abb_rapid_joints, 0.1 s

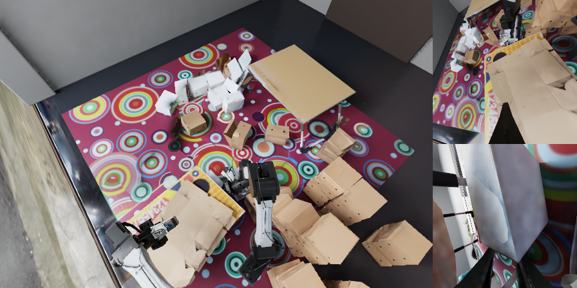R joints -41 133 64 -28 -45 -16, 324 -263 111, 41 59 -70, -28 -64 -71, 34. L joints 3 100 81 -64 49 110, 347 37 369, 13 -75 -65, -91 17 -37, 0. Camera 85 36 1260, 35 -37 -86, -72 -69 0
T_ROB_R: MoveAbsJ [-40.8,132.6,64.1,-27.7,-45.3,-16.2], vmax, fine, tool0;
T_ROB_R: g_MoveTo 34.0;
T_ROB_L: MoveAbsJ [3.0,100.1,81.4,-64.1,49.3,109.8], vmax, fine, tool0;
T_ROB_L: g_MoveTo 0.0;

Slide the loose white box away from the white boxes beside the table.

T_ROB_R: MoveAbsJ [-40.1,134.2,65.6,-25.3,-46.1,-11.8], vmax, fine, tool0;
T_ROB_R: g_MoveTo 34.3;
